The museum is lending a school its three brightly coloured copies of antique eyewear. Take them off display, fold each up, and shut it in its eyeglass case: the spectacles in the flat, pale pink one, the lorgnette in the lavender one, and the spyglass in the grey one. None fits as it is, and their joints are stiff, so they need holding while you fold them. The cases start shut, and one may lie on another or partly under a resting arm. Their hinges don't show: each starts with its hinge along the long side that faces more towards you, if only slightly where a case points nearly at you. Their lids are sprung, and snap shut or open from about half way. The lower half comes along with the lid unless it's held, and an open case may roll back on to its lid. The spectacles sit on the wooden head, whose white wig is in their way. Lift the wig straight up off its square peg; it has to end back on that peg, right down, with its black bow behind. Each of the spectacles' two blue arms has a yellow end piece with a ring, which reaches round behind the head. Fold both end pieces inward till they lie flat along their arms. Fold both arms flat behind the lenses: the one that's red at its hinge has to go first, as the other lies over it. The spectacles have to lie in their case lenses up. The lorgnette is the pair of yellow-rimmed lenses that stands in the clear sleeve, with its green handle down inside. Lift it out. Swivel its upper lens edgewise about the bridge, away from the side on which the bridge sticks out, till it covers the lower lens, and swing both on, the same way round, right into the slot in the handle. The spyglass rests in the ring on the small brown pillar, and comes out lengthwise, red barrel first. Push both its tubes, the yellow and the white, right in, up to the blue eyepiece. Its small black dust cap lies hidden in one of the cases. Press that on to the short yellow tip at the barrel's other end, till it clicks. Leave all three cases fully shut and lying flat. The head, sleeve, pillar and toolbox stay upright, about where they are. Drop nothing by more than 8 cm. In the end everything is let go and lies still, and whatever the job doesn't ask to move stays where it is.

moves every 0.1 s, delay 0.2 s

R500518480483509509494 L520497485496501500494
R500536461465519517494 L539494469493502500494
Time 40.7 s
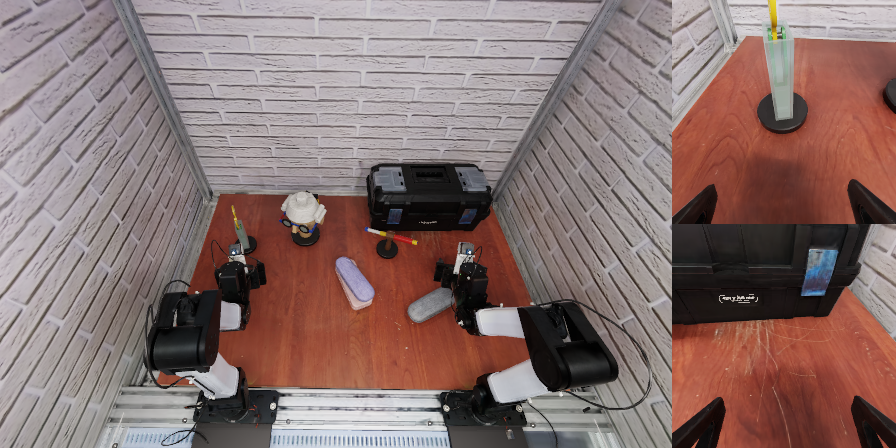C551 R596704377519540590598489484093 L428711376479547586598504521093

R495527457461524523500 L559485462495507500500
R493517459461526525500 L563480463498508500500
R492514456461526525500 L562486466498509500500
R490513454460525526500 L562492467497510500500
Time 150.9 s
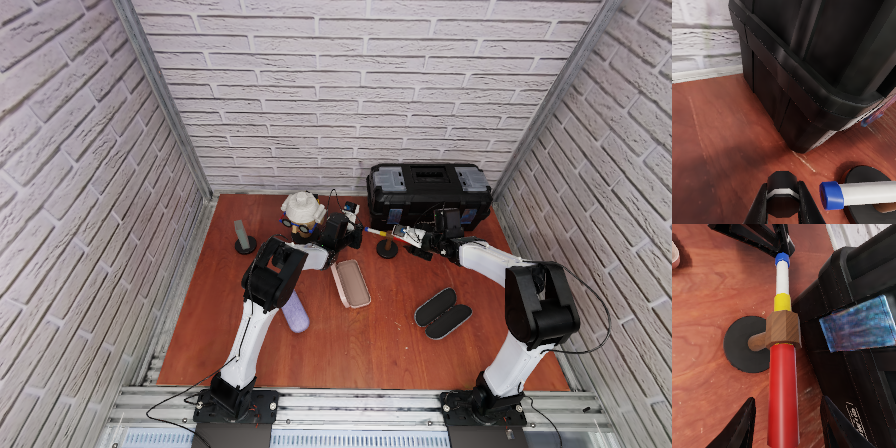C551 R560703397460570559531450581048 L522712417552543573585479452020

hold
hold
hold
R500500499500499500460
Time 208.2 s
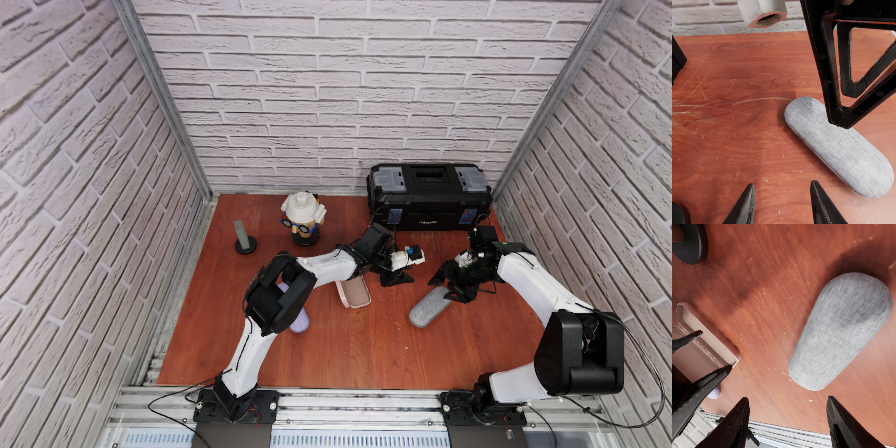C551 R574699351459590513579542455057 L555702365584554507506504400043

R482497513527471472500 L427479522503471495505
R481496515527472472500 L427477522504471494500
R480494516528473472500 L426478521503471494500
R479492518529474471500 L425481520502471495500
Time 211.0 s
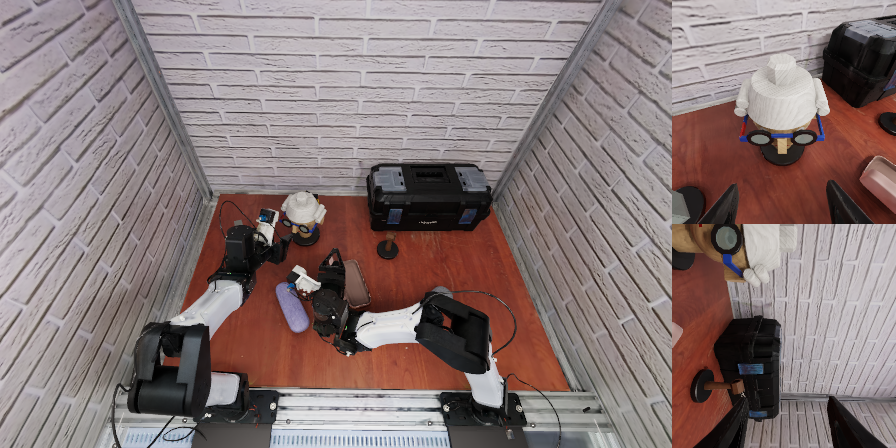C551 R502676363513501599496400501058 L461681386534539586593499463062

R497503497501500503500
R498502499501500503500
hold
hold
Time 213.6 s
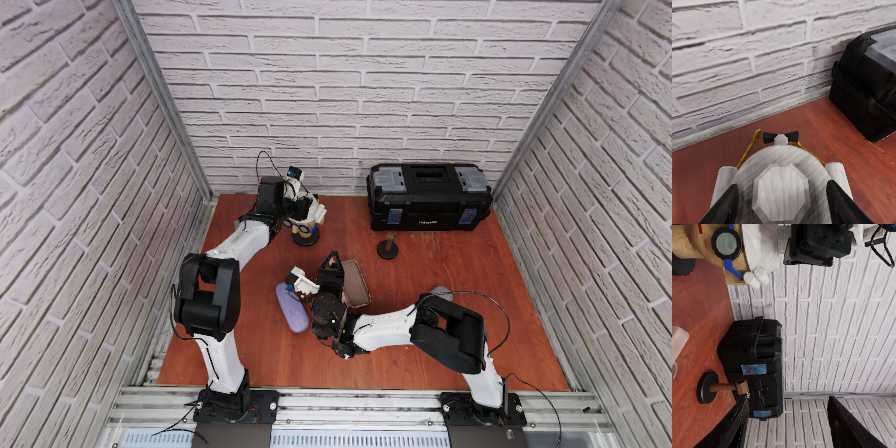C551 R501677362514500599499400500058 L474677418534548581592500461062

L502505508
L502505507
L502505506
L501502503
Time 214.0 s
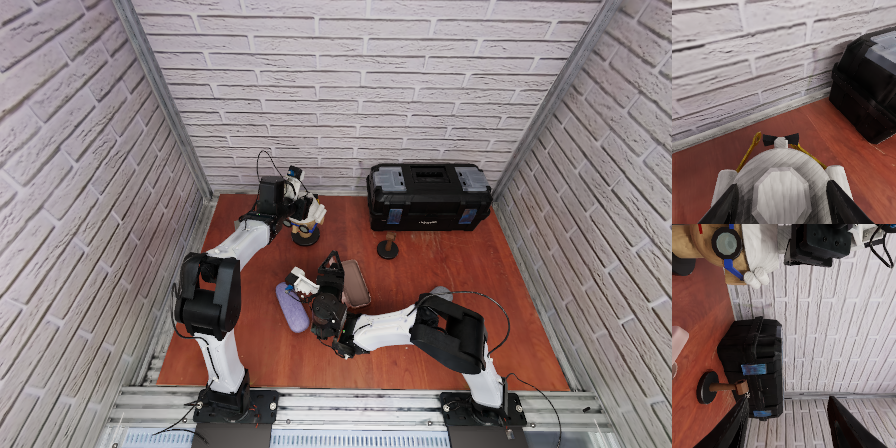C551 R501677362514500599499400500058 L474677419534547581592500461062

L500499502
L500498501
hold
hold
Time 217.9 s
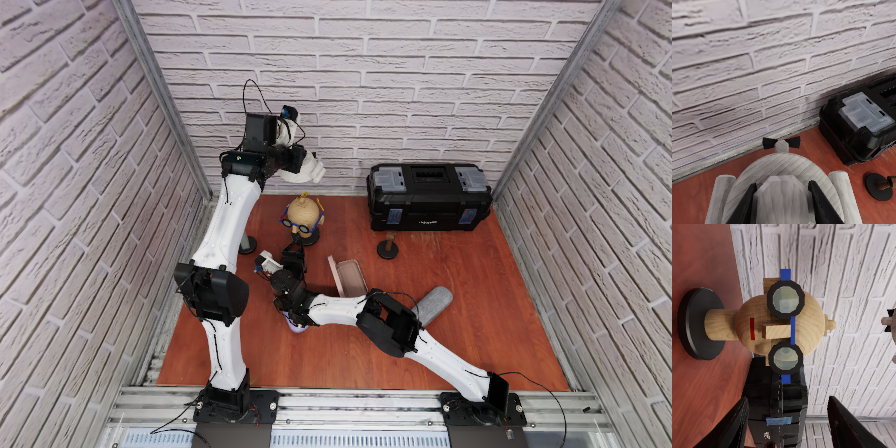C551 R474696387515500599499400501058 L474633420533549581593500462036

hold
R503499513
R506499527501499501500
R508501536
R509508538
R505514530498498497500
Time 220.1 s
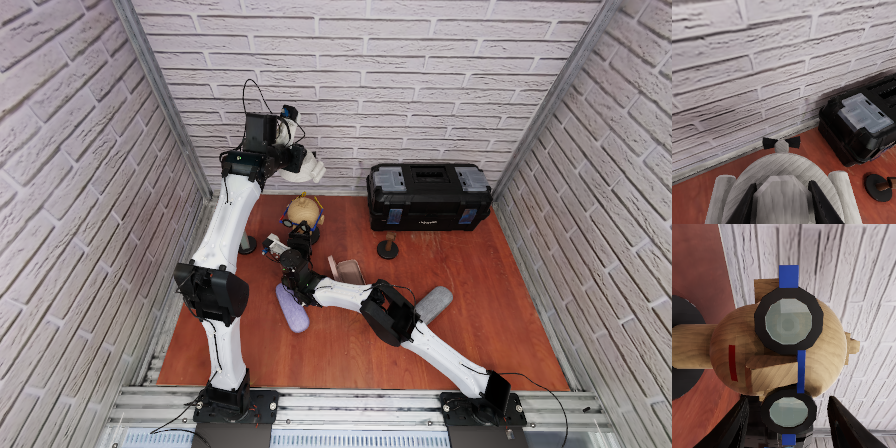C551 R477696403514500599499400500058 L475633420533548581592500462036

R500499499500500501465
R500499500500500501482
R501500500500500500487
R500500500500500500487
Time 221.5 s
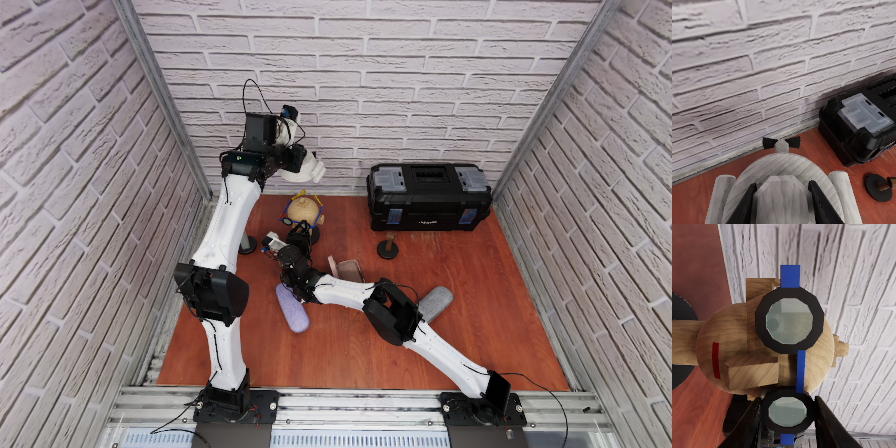C551 R477691403514502599495400502038 L475633420533548581592500462036

R502425498502500505490
R503437498502500504490
R504448497502500503490
R504461497502500503490
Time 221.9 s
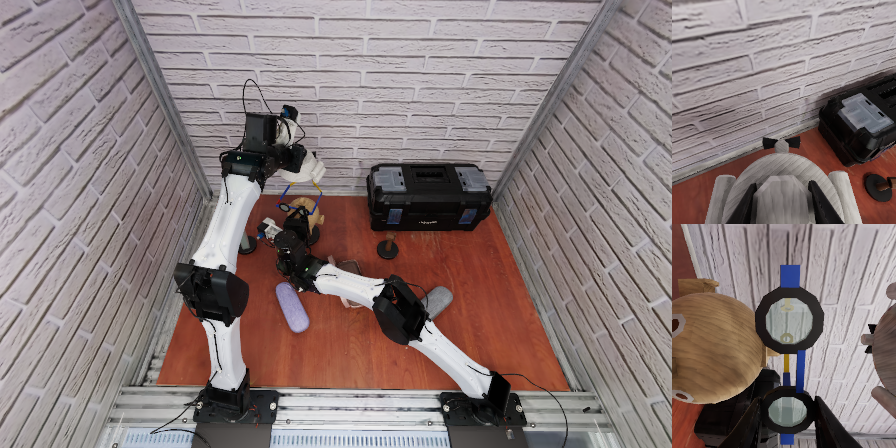C551 R476675404513501599497400502038 L475633420534548581592500462036

R503467497502500503490
R503469498502500504490
R503467497503500505490
R503467497503501505490
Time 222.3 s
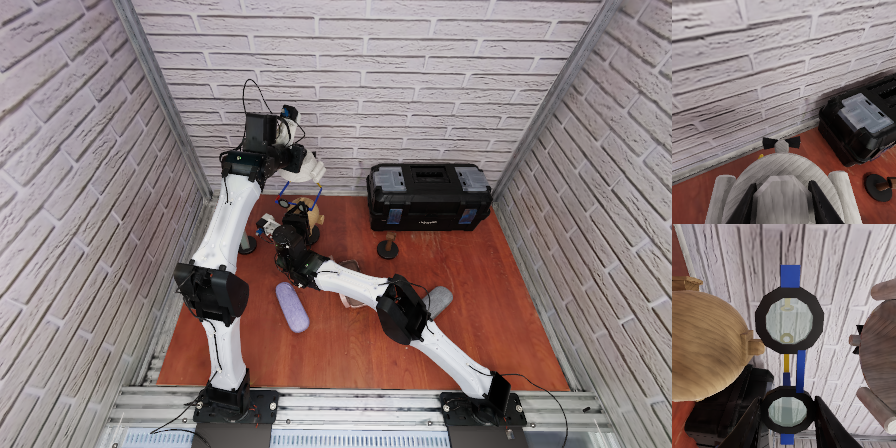C551 R476672404513502599495400503038 L475633420534548581592500462036

R503468497504501505490
R503470498503501505490
R504478498503501504490
R503487498
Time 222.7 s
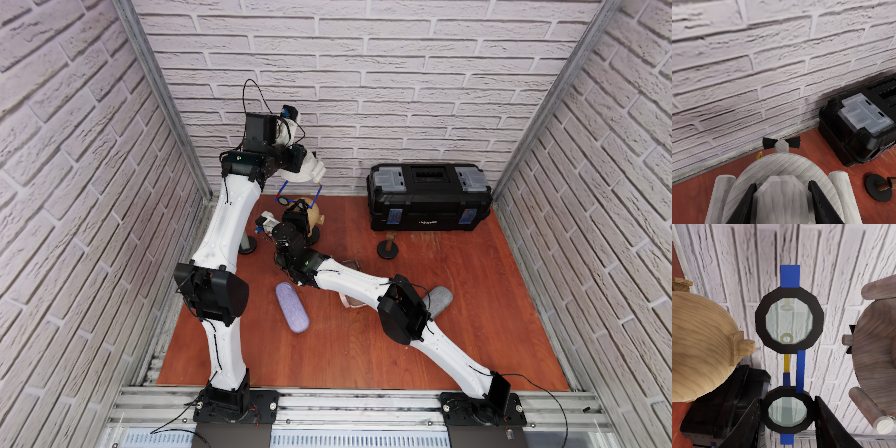C551 R476668404513501599497400502038 L475633420534548581592500462036

R502497499
R500504500
R500507501
R499507500
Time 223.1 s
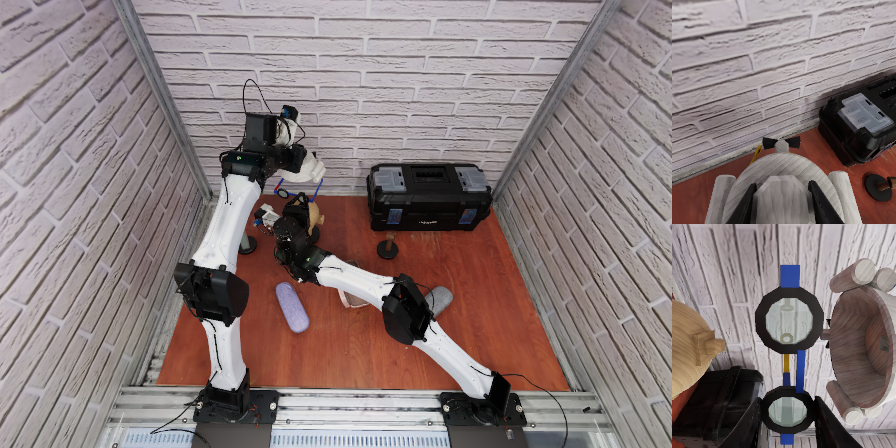C551 R477662403513500599501400499038 L475633420533548581592500462036

R499507500
R499508500
R500508501
R500508501
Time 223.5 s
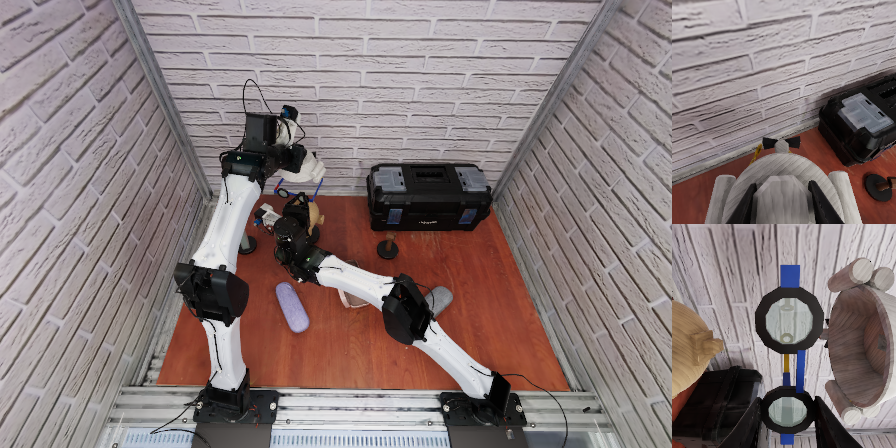C551 R477661403514499599501400499038 L475633420533548581592500462036

R499508501
R499508501
R499507501
R499507500
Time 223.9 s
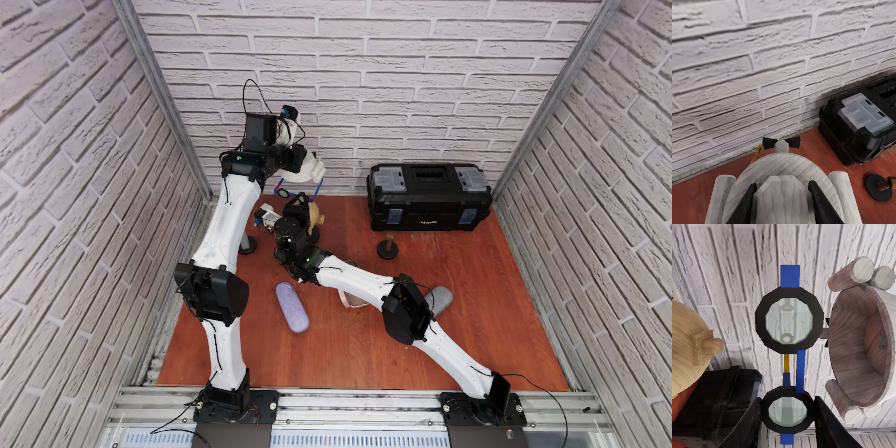C551 R477662403514499599501400499038 L475633420533548581592500462036

R506498490500499499490
R513489480500498499490
R521478471501497498490
R522453464504496503490
R519443458506495505490
R516449457505494505490
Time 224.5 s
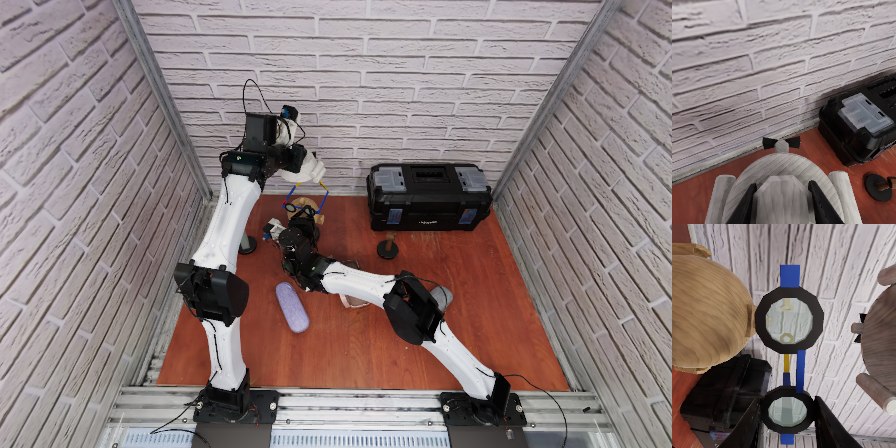C551 R484670398513504599488401505038 L475633420533548581592500462036

R516466455503494501490
R517480454501494498490
R520489447500493494490
R522491440500492493490
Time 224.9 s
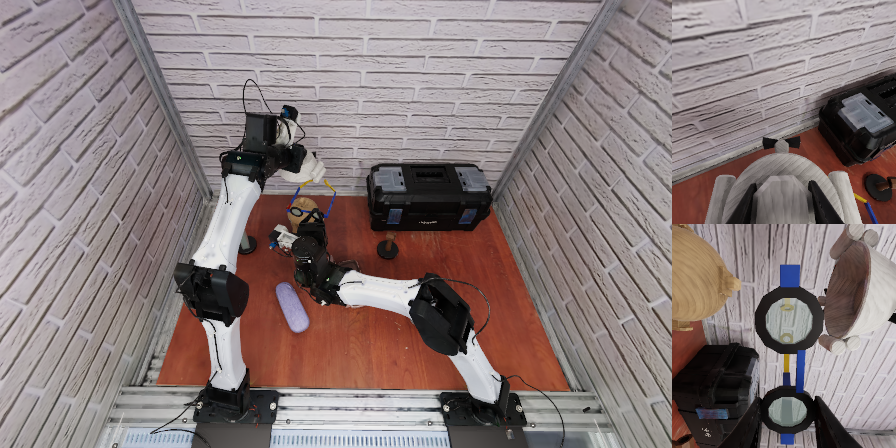C551 R489662386508502600488401503037 L475633420533548581592500462036

R524494433500491492490
R524497430500491492490
R522506430499491492490 L500517500
R520515431499491491490 L500535500
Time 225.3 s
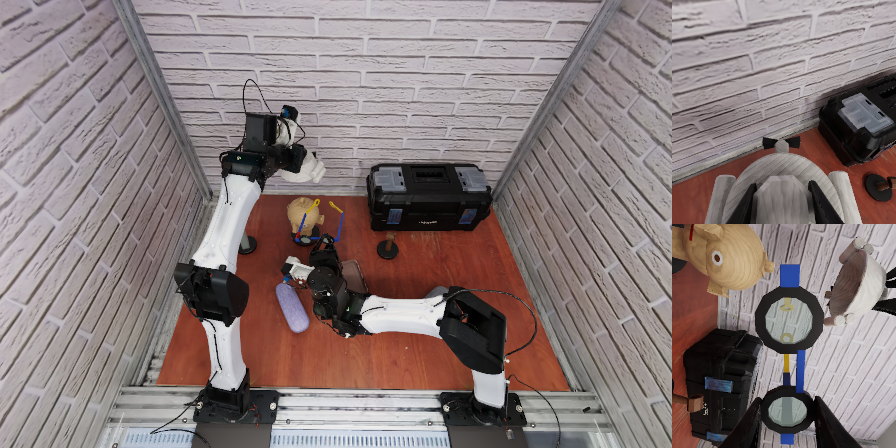C551 R498666363497505600472404504037 L475633420533548581592500462036

R514526436498490490490 L500548500
R510533440498490490490 L501543504504501500490
R502538452498491492490 L501533507508501499490
R497542461498493494490 L502526508510501499490
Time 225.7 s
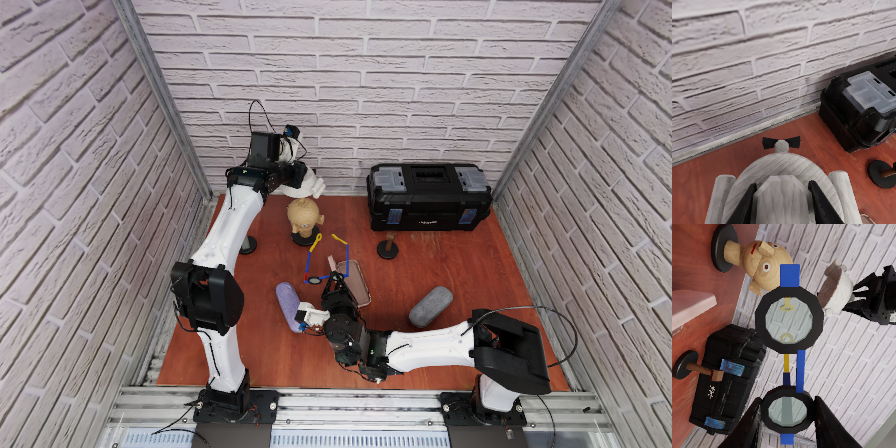C551 R502674343487509599460409503037 L474649418533554577592498462036

R494535476499496496490 L502519507510501498490
R493534486499498496490 L502514507510502499490
R497521494 L502508507509502499490
R499508497 L502504506509501499490
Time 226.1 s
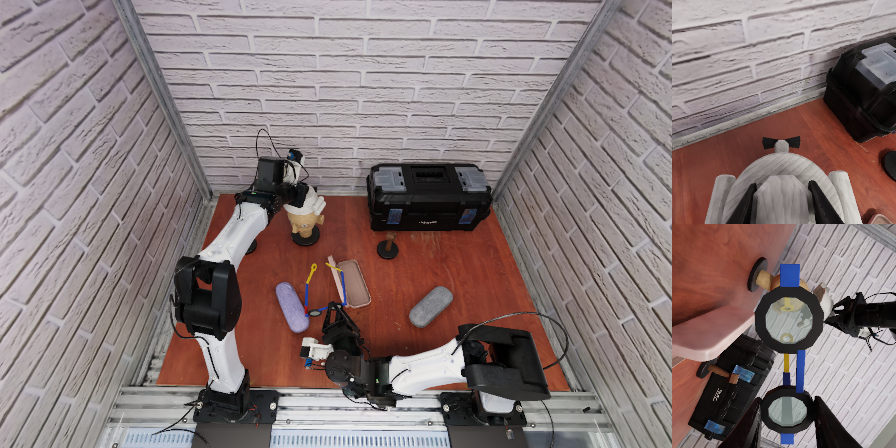C551 R501688331478513597450414500037 L475667418533555577592498462036

R500500497 L501502506508501499490
R500500497 L501504505506501499490
R500500497 L500501504505501500490
R500500498 L500500504504501500490
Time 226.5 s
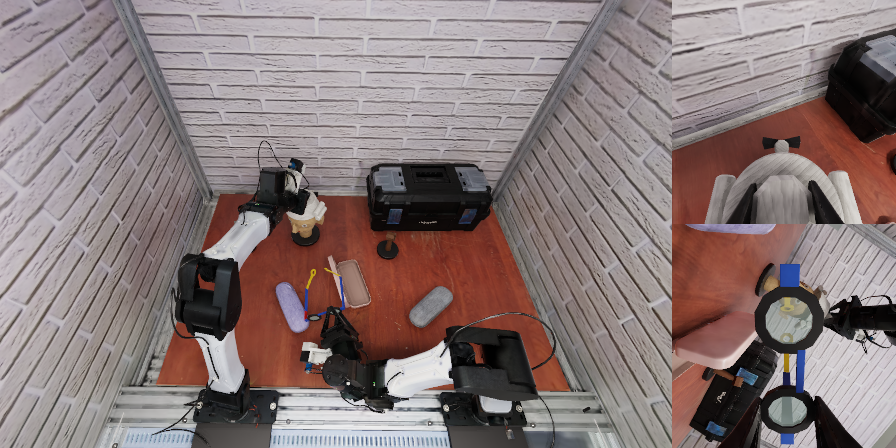C551 R501691331478514597448415500037 L475672418534551579592498461036

L500499504503501500490
L500498503
L499499503
L499500502
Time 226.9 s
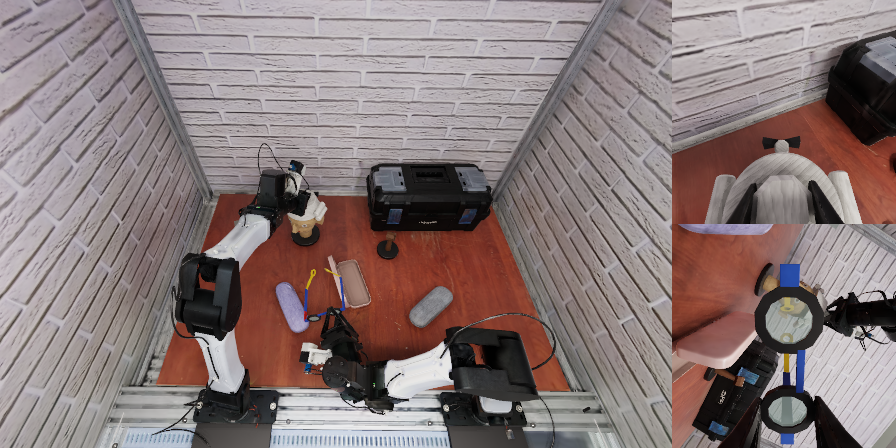C551 R501691330479513597450414501037 L475673419535549580592499461036

L499500502
L499501502
L499501502
L499501501
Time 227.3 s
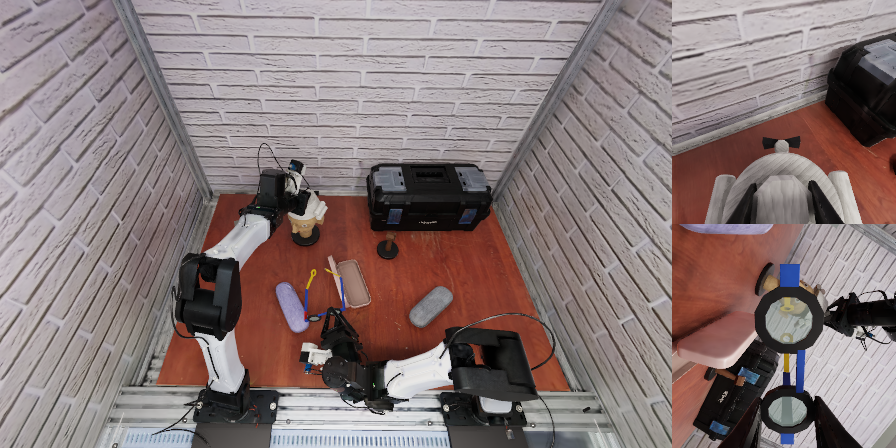C551 R501691330479513597450414501037 L476672419535548580592499460036

L499502501
L499502501
L499502501
L500502501
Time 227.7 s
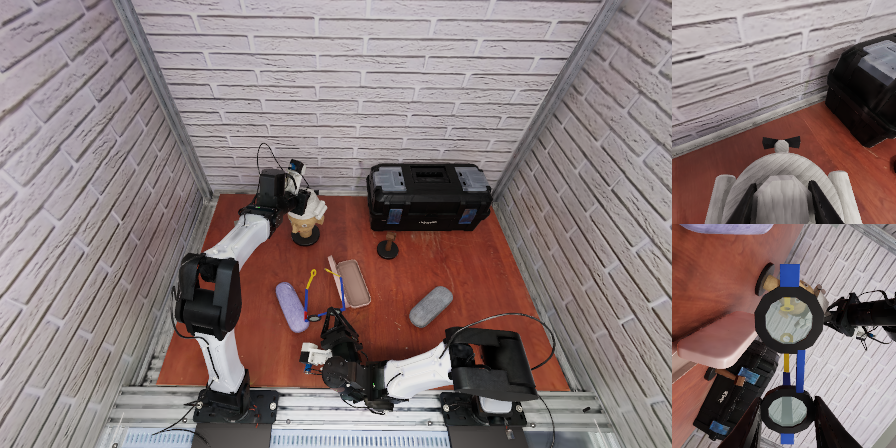C551 R501691330479513597450414501037 L475672419535548580592500460036

L500502500
L500502500
L500502500
L501502500
L500502500
L500502500
L500502500
L500502500
L501502500
L500502500
L500502500
L500502500
L500502500
L500506501
L500509501
L500513501
L500514501500499500490
L500512501
L500514501
L501514500
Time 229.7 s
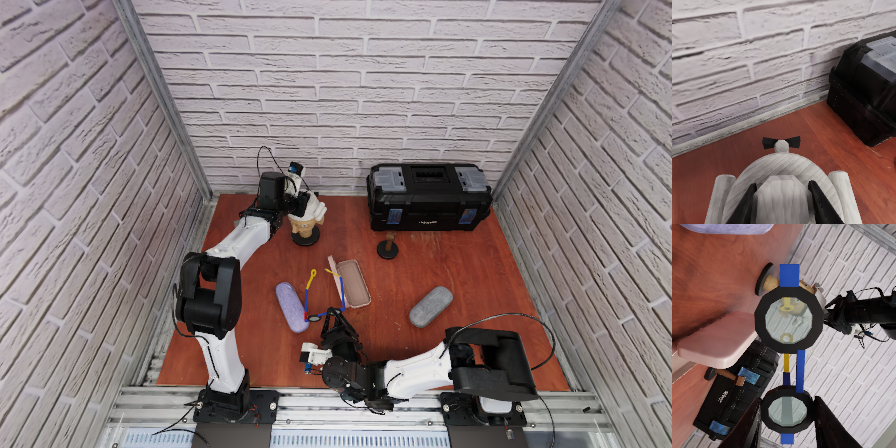C551 R501691330479513597450414501037 L475674419535547581592500460036

L501513500
L501510499
L501505499
L501503499
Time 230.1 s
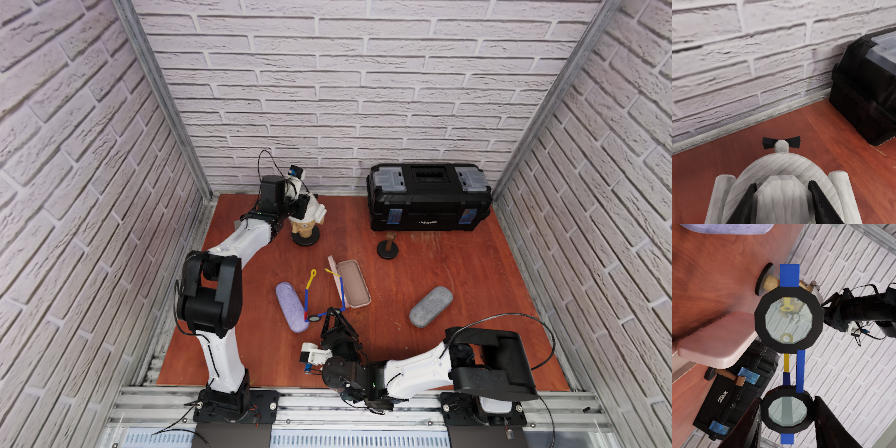C551 R501691330479513597450414501037 L475678420535547581592500461036

L501503499
L501503499
L501503499
L501503499
L501503499
L500503499
L499503500
L499503500
L500503499
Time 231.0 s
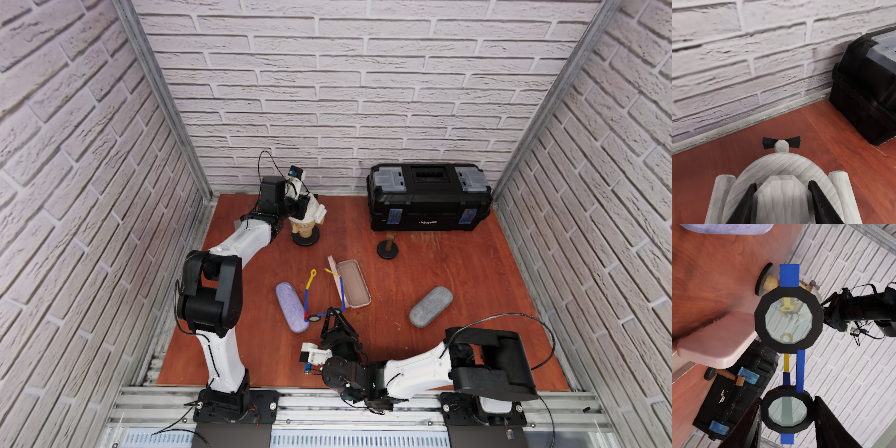C551 R501691330479513597449414501037 L475678420535547581592500461036

L500503499
L499503500
L499503500
L499503500
L500503499
L500502500
L500503500
L500503500
L500502499
L500502500
L500502500
L500502500
hold
L500502499499500500525
L499502499499500500525
L500501499499500500518
L500498500
L497488493
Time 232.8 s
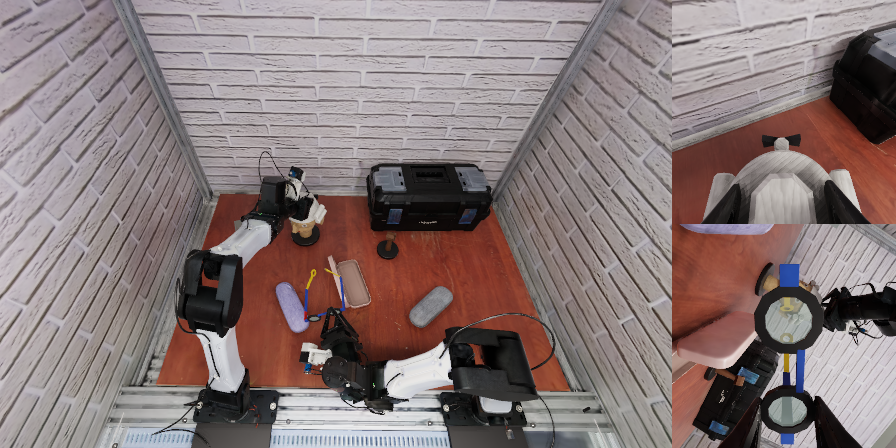C551 R501691330479513597449414501037 L475679420534548581592500461059

L494478487
L491472475499500500500
L489466464497501500500
L491481440484504500500
L495500421471508499500
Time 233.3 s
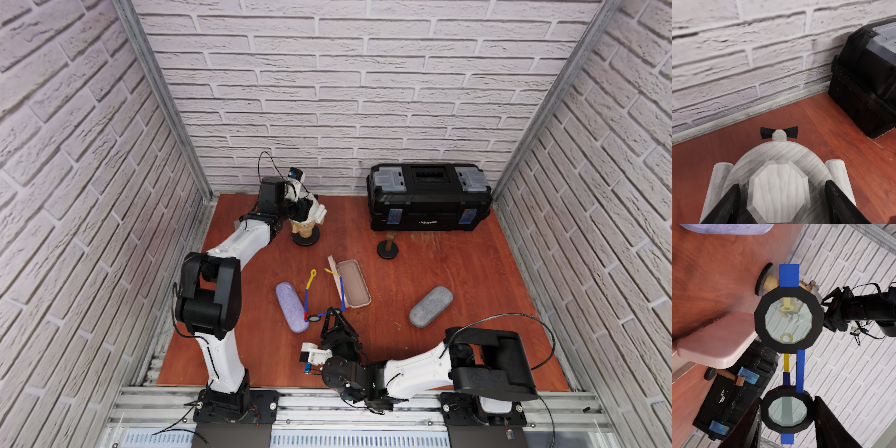C551 R501691330479513597449414501037 L474678416534551579592499461059

L502518407460512498500
L507530400453514498500
L509525414457514498471
L509511429465513497471
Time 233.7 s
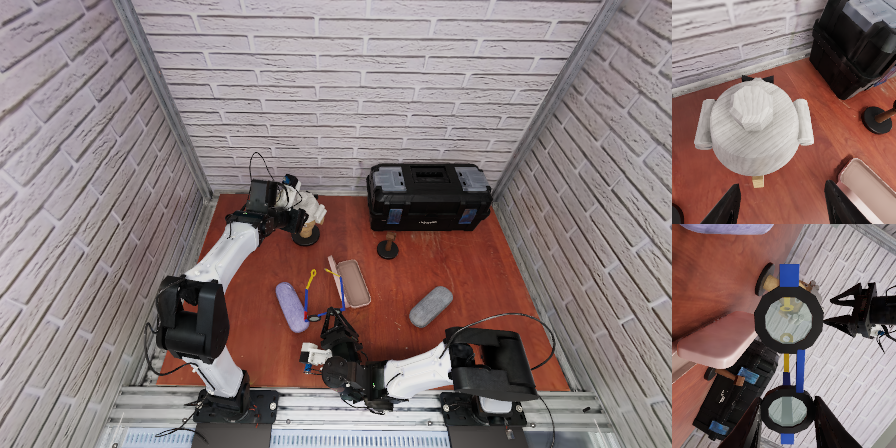C551 R501691330479513597449414501037 L473678396538569561590488458059

L511507432467513496484
L512514428464513496500
L511517433467512497500
L509513443472510497500
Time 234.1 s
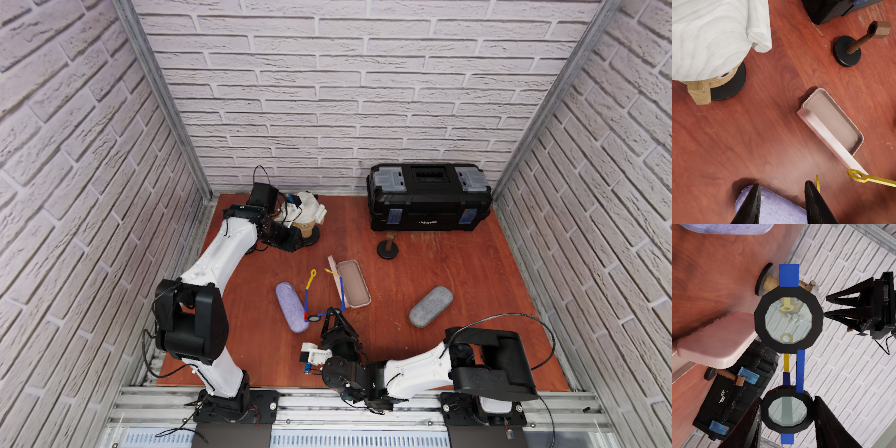C551 R501691330479513597449414501037 L474684376543586528585471457031

L508501463483507497500
L506495478491505496500
L505493488496503496500
L505492493499503497500
